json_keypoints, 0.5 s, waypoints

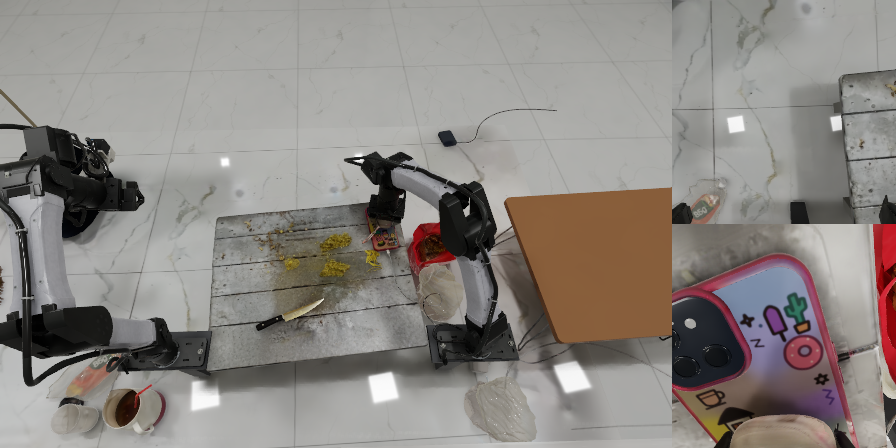R 360 -192 36, -5 -3 -100, -21 -98 4, 47. L 278 446 303, 46 0 -89, 0 -100 0, 92. Camera -182 -33 956, 51 -1 -86, -3 -100 0
{"right": {"points": [365.8, -188.6, 156.1, 366.9, -159.4, 35.0, 353.2, -224.4, 37.4]}, "left": {"points": [223.0, 445.8, 409.4, 278.0, 390.2, 302.6, 278.2, 502.0, 303.0]}}

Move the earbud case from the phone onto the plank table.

{"right": {"points": [347.4, -180.2, 196.2, 337.6, -152.1, 76.1, 353.0, -210.9, 76.4]}, "left": {"points": [223.0, 445.8, 409.5, 278.1, 390.2, 302.7, 278.2, 502.0, 303.1]}}
